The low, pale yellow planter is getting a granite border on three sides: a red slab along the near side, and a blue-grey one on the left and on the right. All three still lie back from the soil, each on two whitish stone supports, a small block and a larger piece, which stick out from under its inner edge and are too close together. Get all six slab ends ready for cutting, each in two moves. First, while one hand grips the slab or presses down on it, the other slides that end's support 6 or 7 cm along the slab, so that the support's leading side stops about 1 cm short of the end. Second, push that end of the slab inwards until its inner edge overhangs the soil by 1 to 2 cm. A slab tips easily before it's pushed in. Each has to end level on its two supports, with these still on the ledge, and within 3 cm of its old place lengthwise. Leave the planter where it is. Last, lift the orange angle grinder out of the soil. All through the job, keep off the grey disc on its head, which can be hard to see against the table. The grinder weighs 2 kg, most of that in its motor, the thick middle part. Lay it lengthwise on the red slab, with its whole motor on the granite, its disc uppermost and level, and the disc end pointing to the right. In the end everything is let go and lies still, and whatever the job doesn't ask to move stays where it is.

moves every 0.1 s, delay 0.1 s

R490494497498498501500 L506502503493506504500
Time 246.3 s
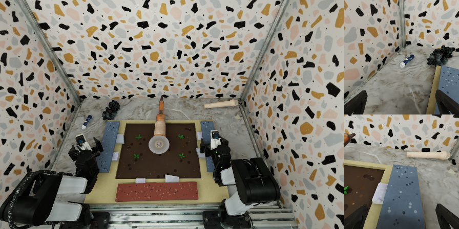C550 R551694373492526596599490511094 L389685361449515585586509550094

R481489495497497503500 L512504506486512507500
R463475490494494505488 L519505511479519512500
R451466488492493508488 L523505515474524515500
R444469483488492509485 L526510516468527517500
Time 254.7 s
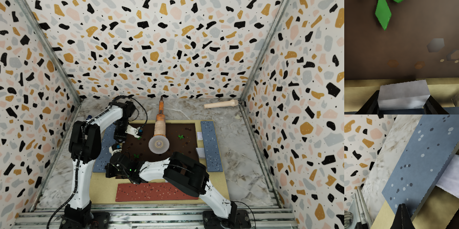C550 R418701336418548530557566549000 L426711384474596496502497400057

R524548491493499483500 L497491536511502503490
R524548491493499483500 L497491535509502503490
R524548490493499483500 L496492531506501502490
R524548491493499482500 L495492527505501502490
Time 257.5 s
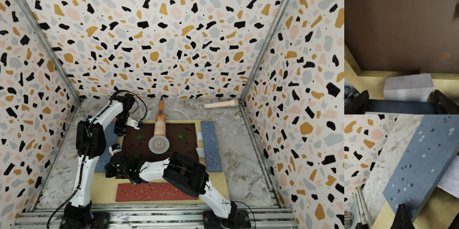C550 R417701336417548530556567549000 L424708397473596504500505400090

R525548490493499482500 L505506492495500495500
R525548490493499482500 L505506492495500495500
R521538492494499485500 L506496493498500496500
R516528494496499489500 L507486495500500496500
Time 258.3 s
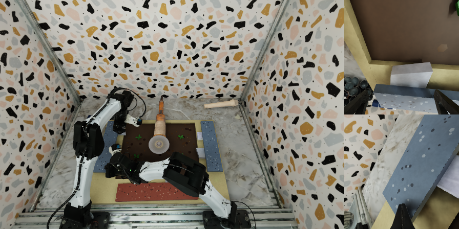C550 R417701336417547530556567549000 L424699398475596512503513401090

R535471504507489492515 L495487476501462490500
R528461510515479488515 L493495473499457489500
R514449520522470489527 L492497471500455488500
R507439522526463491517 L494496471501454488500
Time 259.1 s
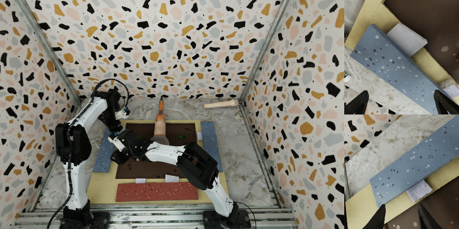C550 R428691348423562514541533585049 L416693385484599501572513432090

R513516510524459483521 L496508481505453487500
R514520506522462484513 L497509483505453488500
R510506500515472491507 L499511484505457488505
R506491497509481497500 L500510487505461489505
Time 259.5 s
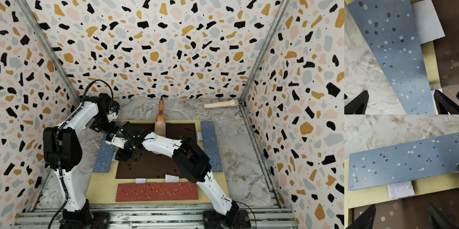C550 R431701353434575501509506599072 L410695377493600500597507476092

R502480497505489502500 L504508493504473491500
R498476500503493504500 L507505499503483493500
R497476501502495505500 L509505502502492495500
R497476501501496505500 L509505499500496496500
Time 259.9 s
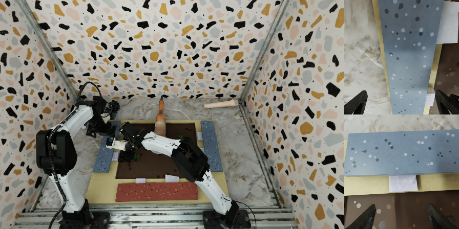C550 R432702352436577499501502600072 L409695375497600503600503496094

R498479501501497505500 L509505497499497496500
R499483501501499504500 L508505496498498496500
R499485500 L507505496499499497500
R499486500 L505503498
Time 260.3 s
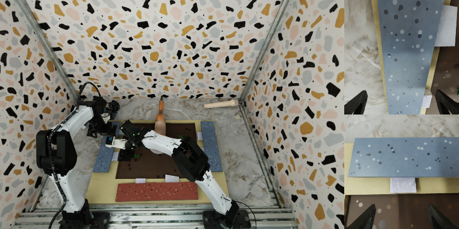C550 R432700352434575497499503600072 L410696375499600503600501500094

R499486500 L503502498
R499488500 L502499501
R500493500
hold
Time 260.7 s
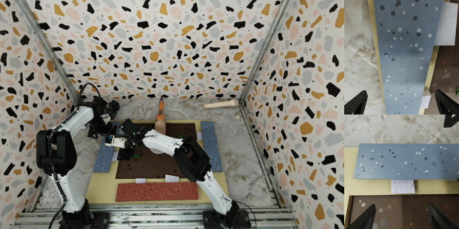C550 R432696352433574498498501600072 L411697374500600502600500501094

R500504500
R500505500
R500505500
R500505500
R500505500
R500504500
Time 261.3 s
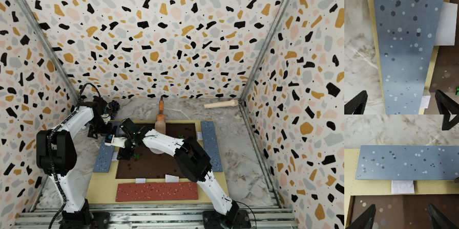C550 R432696352432574498498501600072 L411697374500600503600500501094

R500503500
R500503500
R500503501
R500503501
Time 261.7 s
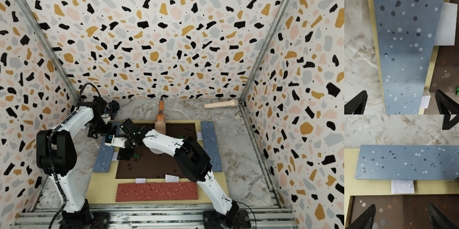C550 R432696352432573498498501600072 L411697374500600503600500501094

R500503500
R500502500
R500502501
R492510501 L501507501500501500500
R485516501499500499500 L502514501500502500500
R485517502 L502514501
R486522501 L501519499
R489522499 L501521499
R488519500 L500523498
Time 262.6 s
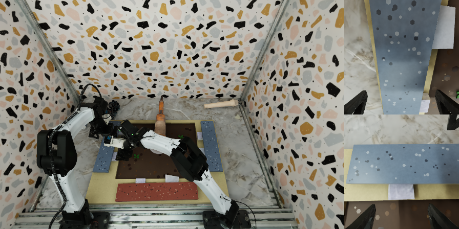C550 R429700353433574497499502600072 L411698376501600505600499500094

R489515501 L500522497497502500500
R490513502 L500521497497502500500
R491511502 L500521497497501500500
R491512502 L500522496496501501500
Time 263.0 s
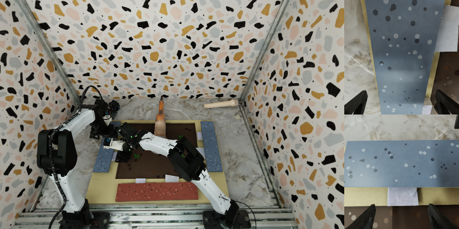C550 R428704352433574497499503600072 L411701376501600506600499499094

R492513502 L500522496496501501500
R492514501 L500523496496501501500
R493513501 L499524495495501500500
R494510501 L499522495495501500500
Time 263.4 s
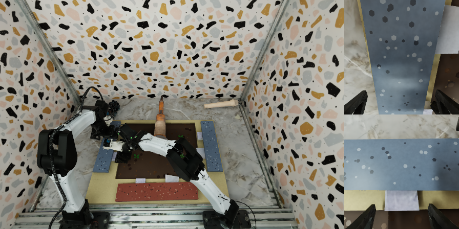C550 R427707353433574497499503600072 L412702376501600507600499499094

R495507501 L499520495495501500500
R495506501 L498519494495501500500
R496507501 L498519493494501501500
R496507500 L498519493494500501500
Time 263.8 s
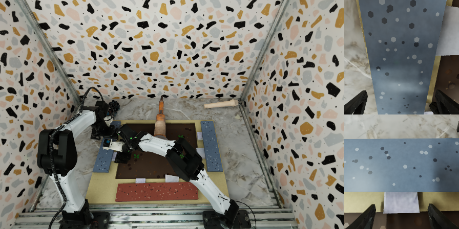C550 R426707353432573498499502600072 L412704376501600507600499499094

R497506500 L498516494495500501500
R498503500 L499510496497500500500
L499503499
hold
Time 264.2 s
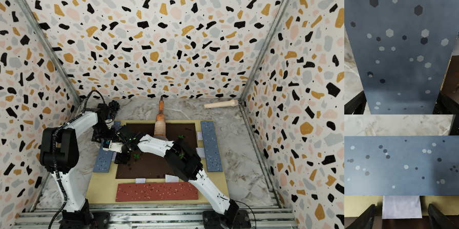C550 R425709353433574498499502600072 L412708375500600502600500498094

hold
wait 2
R500501500500499500492 L500499500500500500492
R500501500500499500492 L500499500500500500492
R500501500500499500485 L500499500500500500485
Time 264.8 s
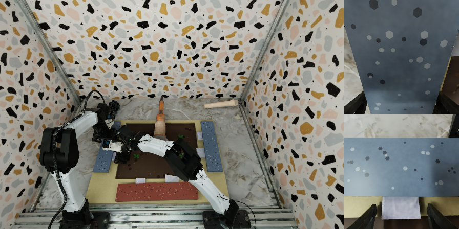C550 R425708353433574498499501600066 L412708375500600503600500498086

R501501500500499499485 L500499500500500500485
R501501499500499499485 L500499500500500500485
R501501499500500499485 L500499500500500500485
R502502500500500499485 L500499501500500500492
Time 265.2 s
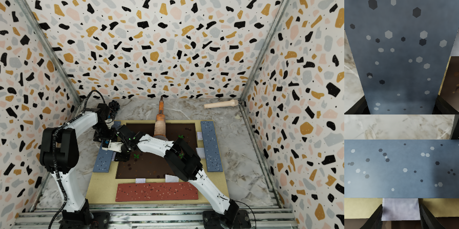C550 R425708353432574498498502600048 L412708375501600503600499498076

R502502501500500499485 L500499501500500500492
R502501501500500499492 L500499501500500500492
R502501500500500500492
R502499500497500500492 L500494500496500500490
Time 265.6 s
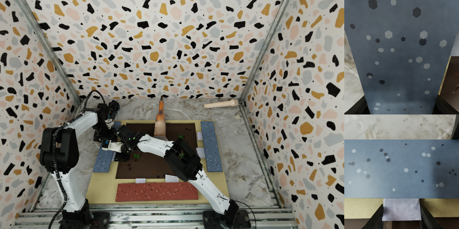C550 R425708353433574498498502600047 L412708375501600503600499498076

R501496499494500500490 L500489499492500500490
R501496498494500500490 L500489499493500500490
R501496497495499500490 L500490498496500500490
R501497497496499501490 L500492497
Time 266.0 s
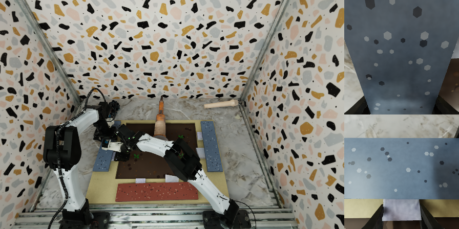C550 R425708353433575497498503600047 L412707375500600497600500498076

R500497497496499501490 L500491496
R500497491496499501490 L500491496
R500497485496499501490 L500491496
R500497479497499501490 L500492497
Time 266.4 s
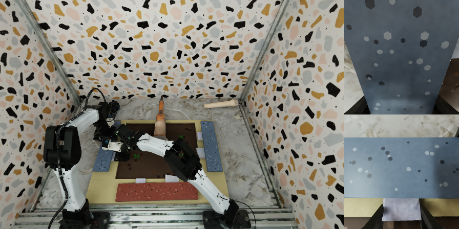C550 R425708353434575496498504600047 L412707375500600497600500498076

R501498474497500501490 L500492497
R501497468497499500490 L500492498
R501497464496499499490 L500494500
R501497465495498498490 L500495502
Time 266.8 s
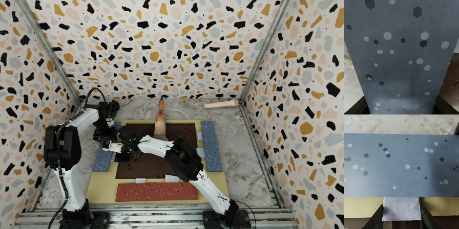C550 R425708351432573498499502600047 L412706374500600494600500498076

R501497467496498499490 L500496503
R501497469497498499490 L500496503
R501497468498498499490 L500496503
R501497471497498499490 L500496503
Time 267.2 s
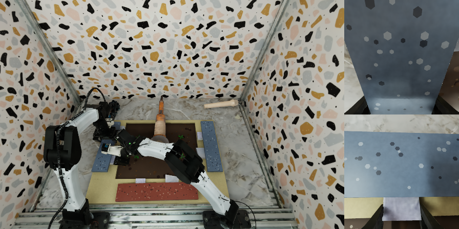C550 R425708347432573499500502600047 L412706374500600494600500498076

R501497472498498499490 L500496503
R501497473499498499490 L501496503
R501497472 L501496503
R501498472499497498490 L500496503
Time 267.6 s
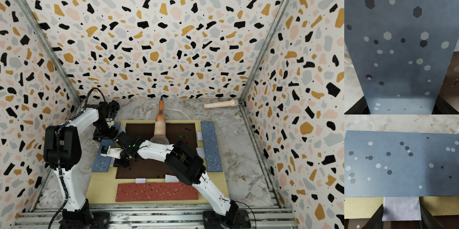C550 R425708345432573499500500600047 L412706374500600494600500498076

R501498475499498498490 L500496503
R501498478498498499490 L500496503
R501498480498498499490 L500497503
R502498480498497499490 L500497503
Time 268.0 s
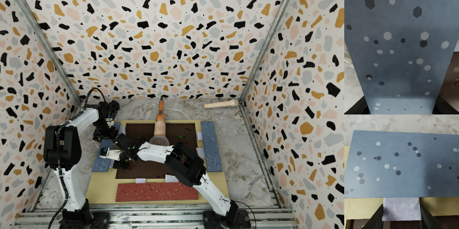C550 R425708343432573500500499600047 L412706374500600494600500498076

R501498480498497499490 L500497502
R502498480498498499490 L500497502
R501498482498498498490
R502498485497498499490
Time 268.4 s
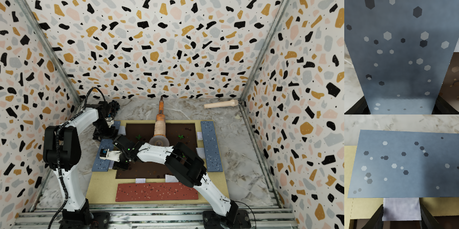C550 R425708341432573500499499600047 L412705375500600496600500498076

R502498487497498499490
R502498489498498499490
R501498492
R501497496
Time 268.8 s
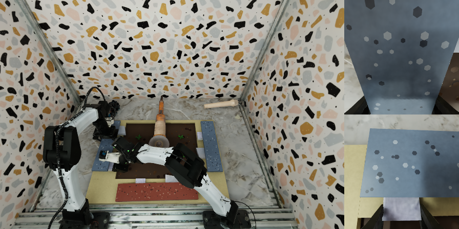C550 R425708339433574499498500600047 L412705375500600496600500498076

R501497498
R501497499
R501497499
R500497500
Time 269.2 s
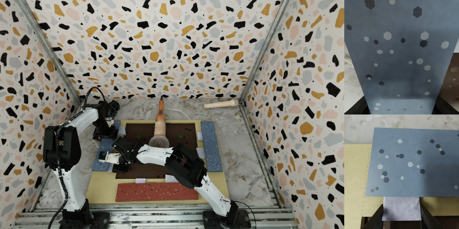C550 R425708338433575497498501600047 L412705375500600496600500498076

R500497501
R499497502
R499498502
R499498503
R499500503 L500503499501500500490
R499503502 L500506499502500500490
R499503502 L500508499504500500490
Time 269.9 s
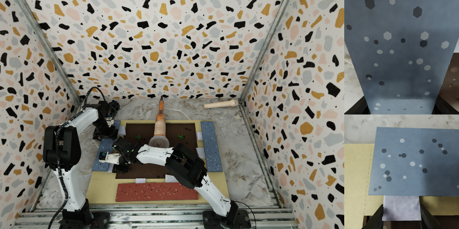C550 R425708337434575497497502600046 L412705375500600496600500498076

R499503502 L500510498504500500490
R499502502 L500512496504500500490
R499502502 L500512498504500500490
R499502502500500501528 L500510499503500500520
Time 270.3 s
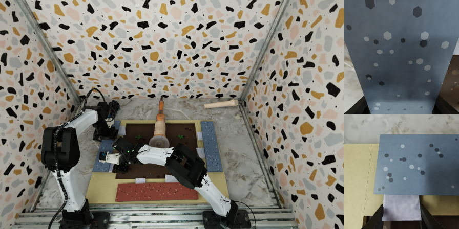C550 R425708337433575497497502600046 L412707375501600500600499498076

R499502502500500501528 L500508500502500500520
R498501503501501501519 L500510499501500500514
R497499506 L500521496
R497499506 L499527494495500501500
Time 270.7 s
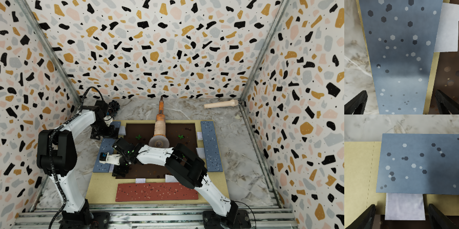C550 R426709336434575495496503600073 L412702376501600507600499498094

R498499506 L499527492494500501500
R500489505 L499512493494500501500
R504479505 L499494495495500500500
R514460507501501498500 L498473498
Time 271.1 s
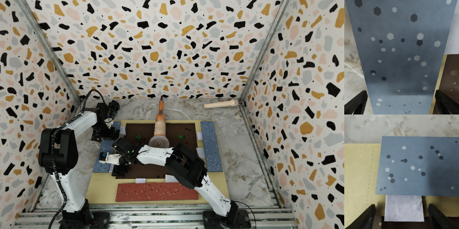C550 R425709336433574496496502600073 L412706375501600504600499498094

R523441510501501496500 L497458501
R529434514502501494500 L495464502501499498492
R536439519503501493500 L492475498501499497492
R543457519501500489500 L488484496501499495485
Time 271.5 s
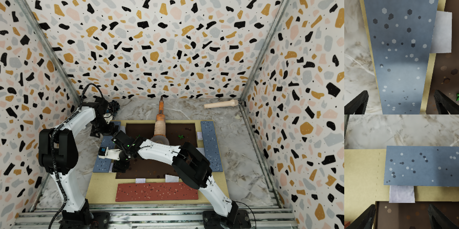C550 R429695338435576496497502600073 L411699377501600505600499498089

R538480511500500488500 L491485498502500496490
R539485509499499487500 L492484501504501495485
R542482509499499487500 L493484503505501494485
R545472513501499487500 L490484505506501493486
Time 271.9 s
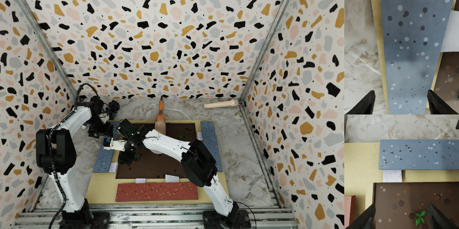C550 R438688343441581496498503600073 L408698377504600504600496500068

R537473513502500490500 L491485505505501495493
R541476512501500489500 L492486506506501495485
R546480511500499488500 L493486508507501494485
R551481512500498487500 L491486510508501493487
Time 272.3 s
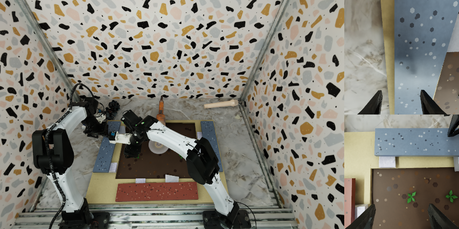C550 R448681348449586497498503600073 L404698377509599506600491501045

R543484511500499489500 L492486508507501494494
R545487510500499488500 L493487508507501494485
R546489509500498487500 L493488509507502494485
R552490511500498486500 L491488510507501493487
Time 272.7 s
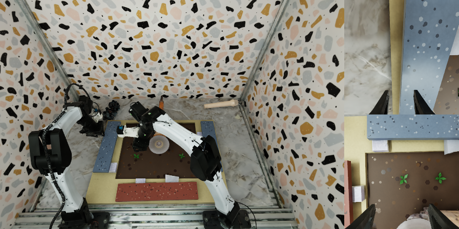C550 R457677354455589497499503600073 L401698379513599509599486502030

R544493509500498488500 L492489509507501495494
R547497510499499487500 L494491510507501494486
R548498509499498487500 L495493511507502494487
R552498511499498486500 L494495511507501493492
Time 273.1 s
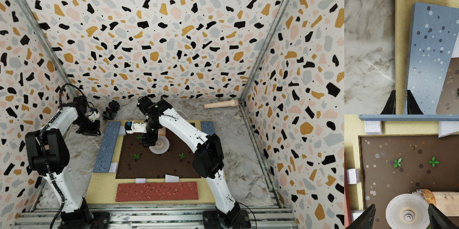C550 R468675358463593498499502600073 L398697380518598513598482502011

R544499509498498488500 L495496509506501494500
R545500509498498487500 L498503507505501495496
R546503509497498486500 L501509506503502496500
R551508510496498484500 L502515504502502497500
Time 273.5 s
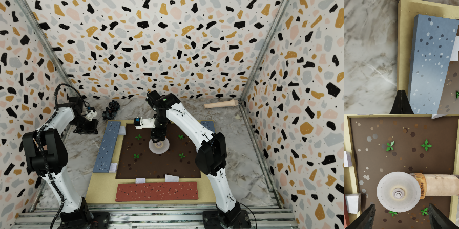C550 R479673364469595500499500600073 L396697382521596517598478502000

R543511507496498486500 L501513504501502497500
R545516507495498485500 L501516503
R546517507494498484500 L502517503
R551519510494498483500 L503520501
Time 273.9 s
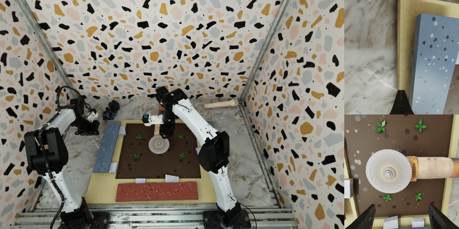C550 R490673369477597502500498600073 L396701383522596518597477502000

R543517507494498485500 L503516501
R544519507494498485500 L503515503
R544520507495498485500 L503515504
R549522509495498484500 L504517503
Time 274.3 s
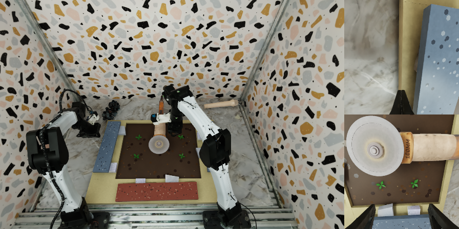C550 R502676374487599502500498600073 L396706383522596518597477501000

R542521505494498486500 L505515502
R543526506493498485500 L505509502
R542530506493498485500 L504504502
R546534507493498484500 L503502502
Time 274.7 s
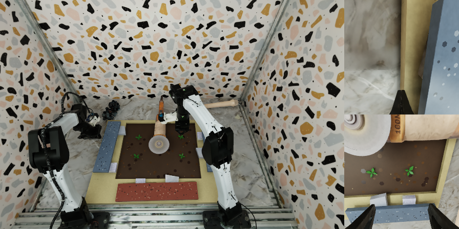C550 R511679378495600503500497600073 L396709383522596518597477501000

R540529504493498486500 L503502501
R538529505494498486500 L504502500
R535528504494498487500 L503502500
R535530503493498487500 L503503499
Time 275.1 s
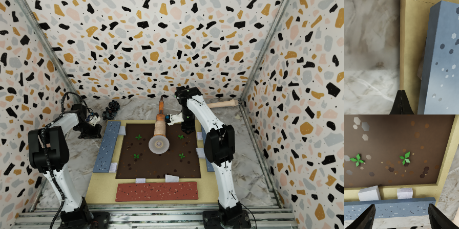C550 R520685383504600503500497600073 L397709383523596518597476501000

R534528502493498488500 L502502499
R530525500493498489500
R523519496493498491500
R520517495493498491500
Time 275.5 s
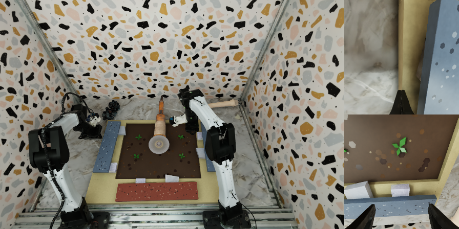C550 R527691386511599504500496600073 L397710383524595518597475501000

R519518494492499492500
R521519493491499492500
R521519492491499492500
R521518492491499492500
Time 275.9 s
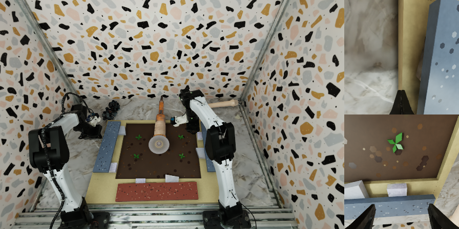C550 R528693388513599504499496600073 L397710383524595518597475501000

R520518491492499492500
R519517491492499492500
R517516490491499493500
R515512491492499494500
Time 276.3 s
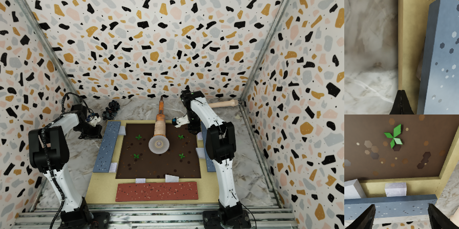C550 R530694388515599504499496600073 L397710383524595518597475501000

R514512490492499494500
R513511490492499494500
R513511489492499494500
R513511488491499494500
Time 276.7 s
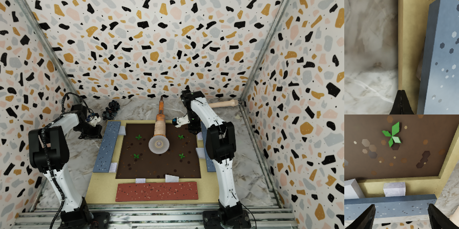C550 R531695389515599504499496600073 L397710383524595518597475501000

R512509489492499495500
R509506490493500496500
R505501493496500498500
R501499496
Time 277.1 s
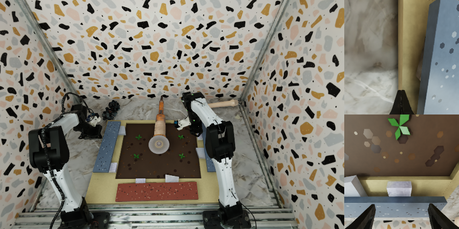C550 R534698386520598498499503600073 L397710383524595518597475501000

R499498499
R499498501
R499498501
R498498502
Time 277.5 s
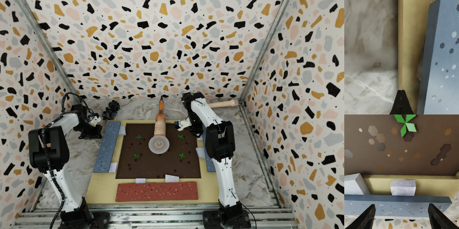C550 R534698385520598496499505600073 L397710383524595518597475501000

R498498502
R499499502
hold
hold
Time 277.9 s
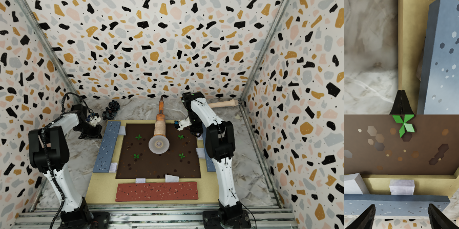C550 R534697386520598496499504600073 L397710383524595518597475501000

hold
L505496500
L512492500
L516491500
L518489500
L514488501
L511488501502497501500
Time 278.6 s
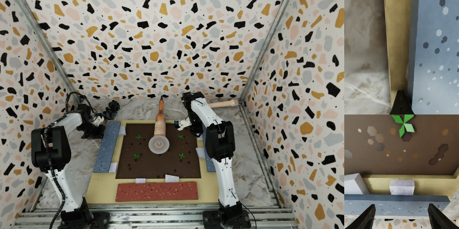C550 R534697386520598497499504600073 L401710383524596517597475499000

L514487501
L514486501
L517486501502499498500
L520485501503500497500
